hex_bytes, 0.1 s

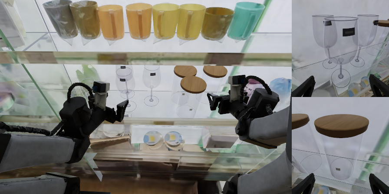R 298 424 452, -17 23 96, 99 1 17, 93. L -122 407 414, 44 14 89, 90 -1 -44, 93. Camera 513, -1 69 72, 100 1 0

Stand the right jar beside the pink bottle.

8078018028008008000007FD805801800800800000
